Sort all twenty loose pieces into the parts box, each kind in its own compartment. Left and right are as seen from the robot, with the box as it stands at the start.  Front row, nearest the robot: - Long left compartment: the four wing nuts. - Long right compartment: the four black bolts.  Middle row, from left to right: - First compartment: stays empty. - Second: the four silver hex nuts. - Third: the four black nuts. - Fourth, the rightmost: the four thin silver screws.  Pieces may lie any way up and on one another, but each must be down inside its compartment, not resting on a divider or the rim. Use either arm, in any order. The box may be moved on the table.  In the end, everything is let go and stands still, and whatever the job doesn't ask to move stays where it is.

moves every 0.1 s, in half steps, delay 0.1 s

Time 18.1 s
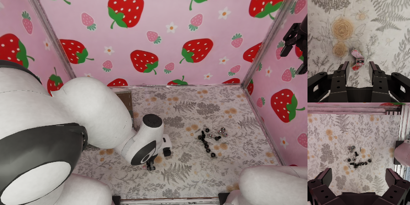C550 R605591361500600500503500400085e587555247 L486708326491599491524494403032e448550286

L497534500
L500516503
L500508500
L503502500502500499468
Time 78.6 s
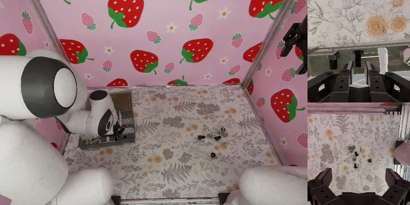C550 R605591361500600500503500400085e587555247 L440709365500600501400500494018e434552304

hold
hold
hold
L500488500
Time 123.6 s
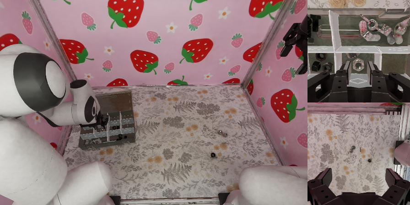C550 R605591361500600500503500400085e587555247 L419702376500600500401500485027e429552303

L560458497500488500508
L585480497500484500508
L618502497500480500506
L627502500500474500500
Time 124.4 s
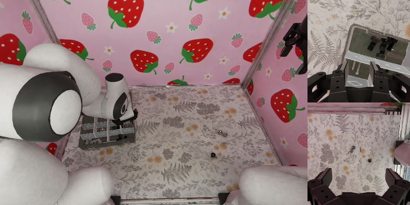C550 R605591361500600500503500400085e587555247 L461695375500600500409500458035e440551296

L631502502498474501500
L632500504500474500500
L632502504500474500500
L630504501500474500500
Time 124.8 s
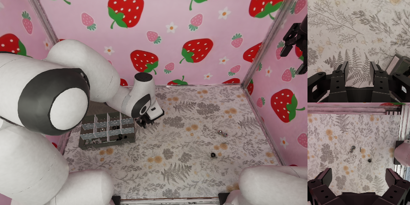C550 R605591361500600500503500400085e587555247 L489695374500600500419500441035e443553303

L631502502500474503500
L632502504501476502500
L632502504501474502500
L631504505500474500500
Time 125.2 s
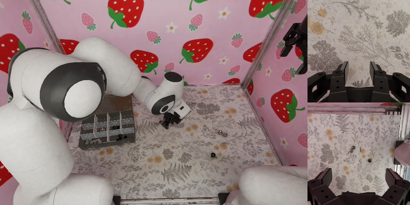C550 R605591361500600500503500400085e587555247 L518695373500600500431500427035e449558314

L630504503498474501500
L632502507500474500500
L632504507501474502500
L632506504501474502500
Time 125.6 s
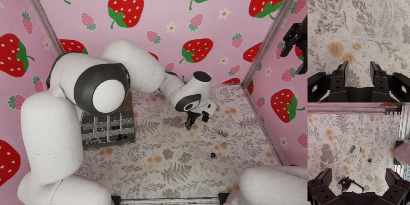C550 R605591361500600500503500400085e587555247 L545695373500600499447500415035e460567323

L634512505500474503500
L633518508501474502500
L619526509501478502500
L605530507501480502500
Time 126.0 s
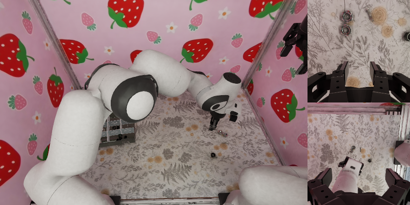C550 R605591361500600500503500400085e587555247 L573698372500600499463499407035e476580327

L569522509500484500500
L544512509500490500500
L514504509
L503502508
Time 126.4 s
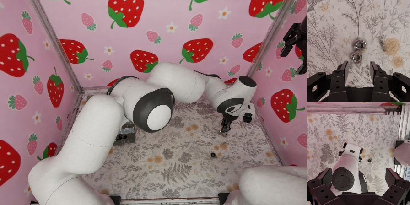C550 R605591361500600500503500400085e587555247 L586701372500600499472499404035e486591328

L500504503
L500504503
hold
hold
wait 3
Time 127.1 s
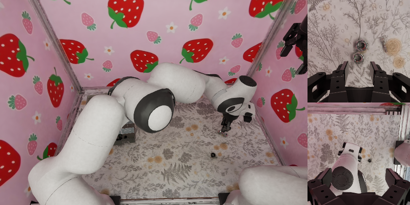C550 R605591361500600500503500400085e587555247 L586702373499600499472499404035e486592328

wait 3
L500514500500498500500
L500528500500496500500
L501548502502496499500
L501554504503496500500
L501542502
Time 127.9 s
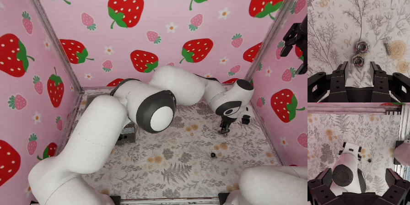C550 R605591361500600500503500400085e587555247 L586709373500600499475499403035e487595329

L501528502
L502512503
L500508503
L501504502500500500465
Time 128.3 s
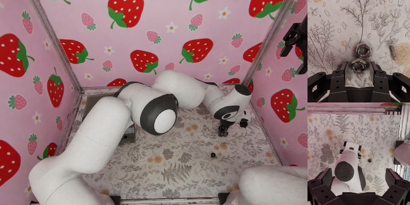C550 R605591361500600500503500400085e587555247 L586714373500600499476499403035e489599330

L500502500500500500465
L500500500500500500467
L500500500500500500477
L498500501501500502478
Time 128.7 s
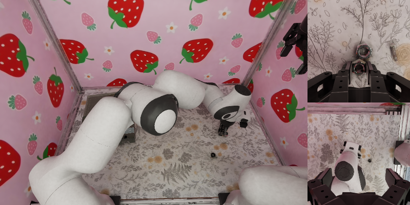C550 R605591361500600500503500400085e587555247 L587715373500600499476499403022e489599330

L498500501501500502478
L500488500
L500474500
L490442500500502500490
L480418500
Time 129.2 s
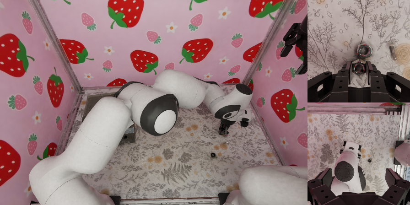C550 R605591361500600500503500400085e587555247 L587711374499600500476500403022e488596329

L446416498500510500490
L422426498500516500490
L391460491497520500490
L378480491499524498490
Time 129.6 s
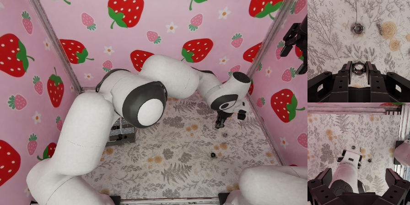C550 R605591361500600500503500400085e587555247 L575695374499600500468500405022e478582326

L370498487499526498490
L374498484500524497490
L377496482499524498490
L376496480500526500490
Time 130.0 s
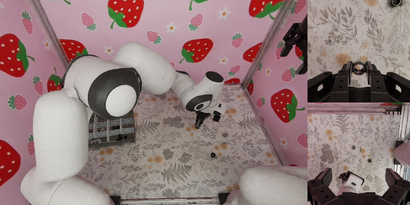C550 R605591361500600500503500400085e587555247 L549694372499600500451500413022e463568322

L376498480500526500490
L376496480500524497490
L376496480500524497490
L374496481500526500490
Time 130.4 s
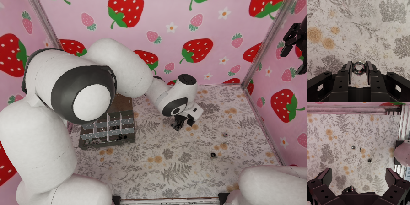C550 R605591361500600500503500400085e587555247 L523694369499600500435500424022e452558312

L377498482500526500490
L379498485499524498490
L376498490500524497490
L375498493502526499490
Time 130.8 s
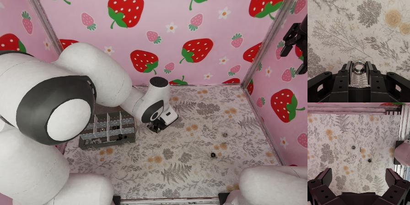C550 R605591361500600500503500400085e587555247 L496694366499600500422499437022e446552299

L375498496502526499490
L374498499500524500490
L373498510500524500490
L372498515500526500490
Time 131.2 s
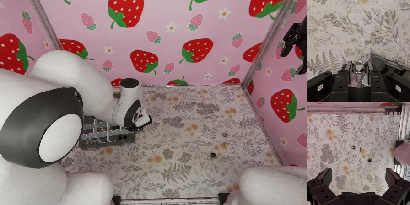C550 R605591361500600500503500400085e587555247 L470694366500600500412500453022e443550289

L371500521500526500490
L369500525500526500490
L369500535500526500490
L369500542500524500490
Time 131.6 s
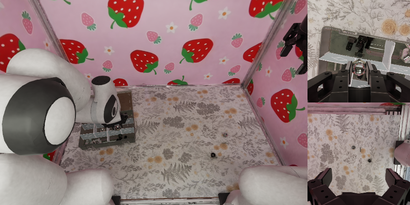C550 R605591361500600500503500400085e587555247 L443693371500600501404500470022e438549289

L391508544500520500490
L410512540498518501490
L451528524498512501490
L474540515
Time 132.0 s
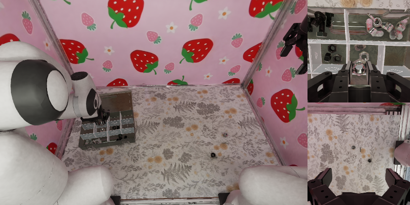C550 R605591361500600500503500400085e587555247 L421695379500600500401500484022e432551298

L494546502
L498544501
L497528502
L498518501
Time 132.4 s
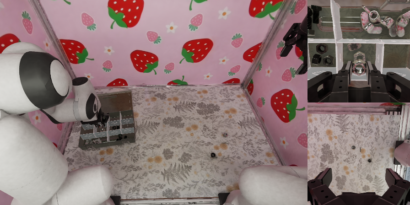C550 R605591361500600500503500400085e587555247 L419704380500600500401500485022e428554306

L498506501500502500514
L500502500500502500505
L500500500500502500505
hold
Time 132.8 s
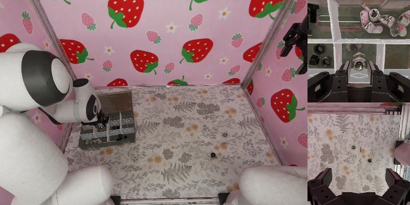C550 R605591361500600500503500400085e587555247 L419706380500600500401500485028e427554308

hold
hold
L500488500
L500476500
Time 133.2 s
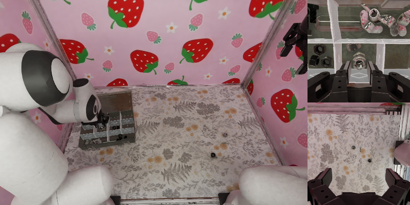C550 R605591361500600500503500400085e587555247 L419705380500600500401500486027e428554308

L512452499
L524440495
L561456492500500500509
L590480490500500500509
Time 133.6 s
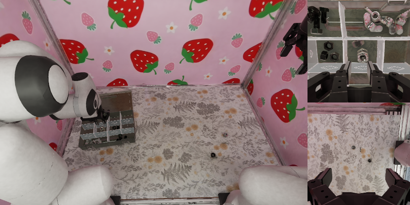C550 R605591361500600500503500400085e587555247 L422696380499600500401499486028e431552301

L624502490500500500506
L633500491
L637498490
L636498491
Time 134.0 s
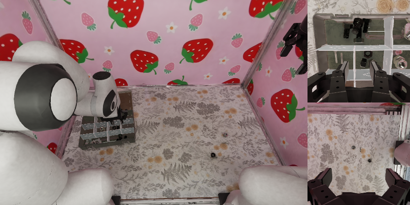C550 R605591361500600500503500400085e587555247 L448695378499600501401500487035e437551298

L637500493500502500500
L635502494
L635502494
L634500493
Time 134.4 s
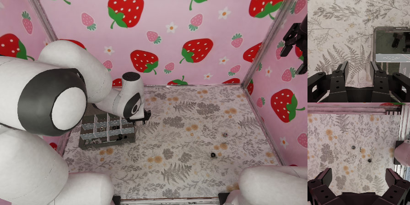C550 R605591361500600500503500400085e587555247 L478695377500600501401500488035e442552301

L635500494
L635500494498500501500
L634502495
L634502495500502500500
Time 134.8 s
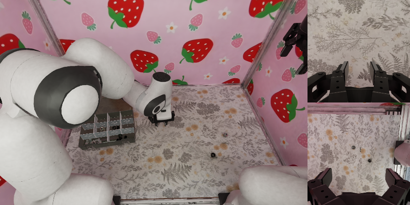C550 R605591361500600500503500400085e587555247 L507695375500600500401500488035e448556309

L635502494
L635500494
L635500497
L636500499
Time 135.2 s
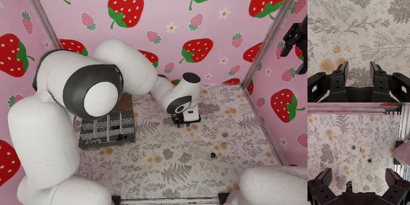C550 R605591361500600500503500400085e587555247 L536695373501600500401501489035e457563318

L635504497500502503500
L635504497
L636510499
L637516500
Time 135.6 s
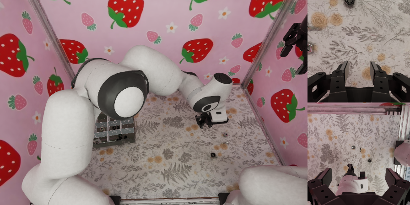C550 R605591361500600500503500400085e587555247 L565696371501600500400501491035e471575325

L624524500
L610526500
L572518503
L545510504
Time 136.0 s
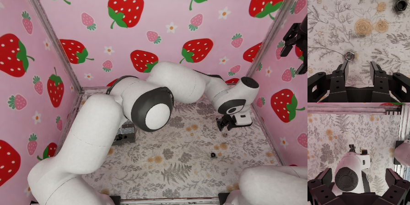C550 R605591361500600500503500400085e587555247 L589701370500600500400500491035e486591328

L514500505
L502498503
hold
hold
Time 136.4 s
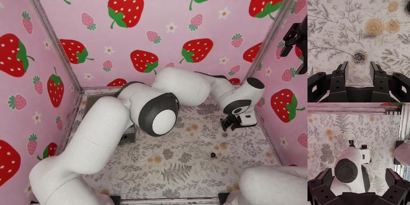C550 R605591361500600500503500400085e587555247 L593702370500600500400500490035e489596328

hold
L499514498
L499528498501498502500
L502548499
L504554502502496499500
L504544502
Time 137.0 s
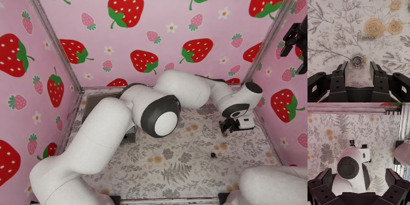C550 R605591361500600500503500400085e587555247 L593708370499600500401499489035e491599328

L502530503
L503514500
L504510502
L503506500500500500465
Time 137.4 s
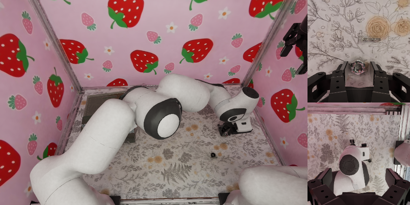C550 R605591361500600500503500400085e587555247 L593714370499600501401499488035e492602329

L502502503500500500465
L501500502500500500467
L501500502500500500477
L502502499500500500478
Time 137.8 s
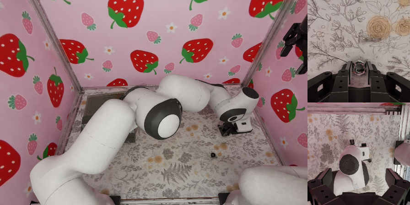C550 R605591361500600500503500400085e587555247 L593714370499600501401500488022e492602329

L502502499500500500478
L501500502500500500478
L501500502
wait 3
L500488500
L500474500
L490442500
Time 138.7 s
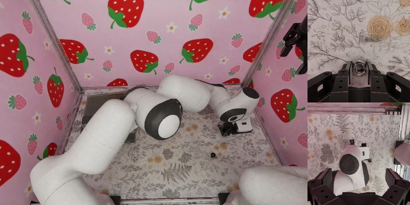C550 R605591361500600500503500400085e587555247 L593714370499600501401500488022e491601328

L479418498
L444416499
L420428497
L388462494
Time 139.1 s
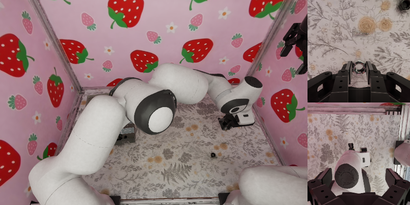C550 R605591361500600500503500400085e587555247 L587698371499600501401499488022e485590327

L374480491
L363498487
L368498486
L371498484
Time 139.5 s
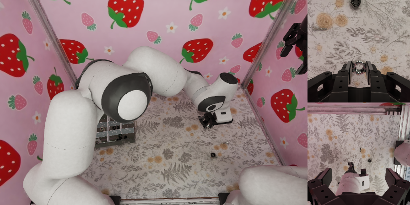C550 R605591361500600500503500400085e587555247 L561694370499600501401499488022e469572323

L371496484
L371498484499498498490
L371498484
L371498484
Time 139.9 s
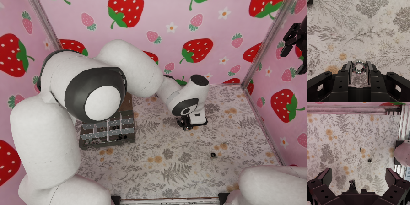C550 R605591361500600500503500400085e587555247 L533694368499600500401499487022e457561315

L371498484
L370496487
L372498488
L371498491
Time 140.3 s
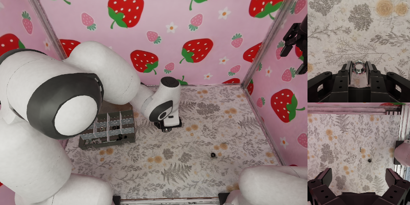C550 R605591361500600500503500400085e587555247 L506694366499600500401499487022e448553302

L370500492
L369498498
L368498501
L368498503502498499490
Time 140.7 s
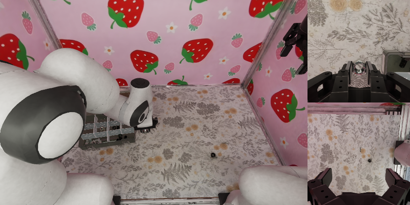C550 R605591361500600500503500400085e587555247 L479694365499600500401499487022e444550291

L368500506
L367500512
L367500519
L365500526
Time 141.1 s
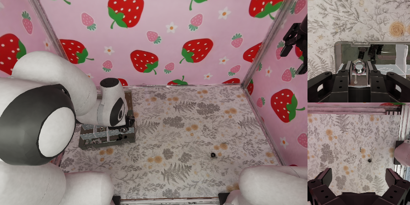C550 R605591361500600500503500400085e587555247 L451693367500600500401500486022e439549287

L366500527
L389508528
L410514527
L450528517
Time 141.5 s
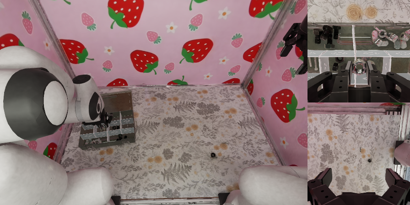C550 R605591361500600500503500400085e587555247 L425694373500600501401500486022e434550292

L473538510
L493544500
L496542501
L496528501
